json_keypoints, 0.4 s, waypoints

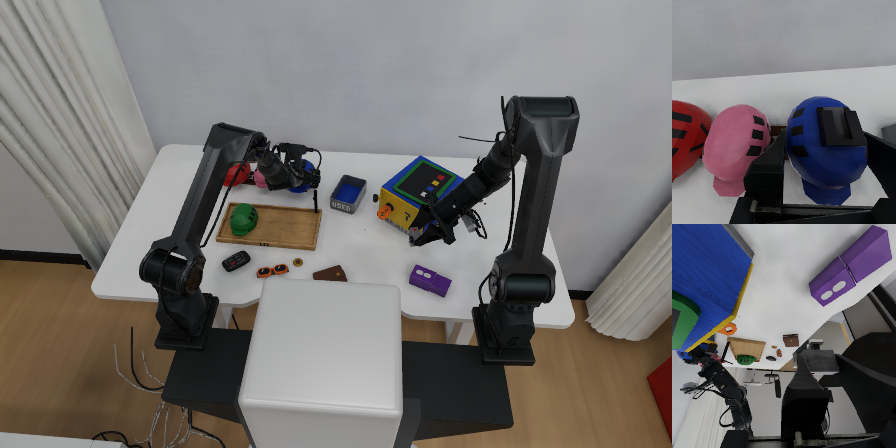R 245 -167 148, -13 62 -77, -97 -22 -2, 38. L 551 146 46, 76 -11 -64, -13 -99 1, 87. Camera -478 -11 983, 67 3 -74, 5 -100 0
{"right": {"points": [260.2, -241.5, 240.5, 273.1, -160.8, 148.1, 216.9, -173.6, 147.0]}, "left": {"points": [459.3, 159.2, 122.9, 543.5, 93.4, 46.6, 557.6, 199.1, 45.5]}}

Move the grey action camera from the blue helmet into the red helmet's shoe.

{"right": {"points": [260.1, -241.3, 240.4, 254.6, -164.7, 147.6, 235.1, -169.1, 147.3]}, "left": {"points": [457.9, 158.3, 118.0, 540.2, 86.2, 40.5, 556.1, 204.9, 39.4]}}
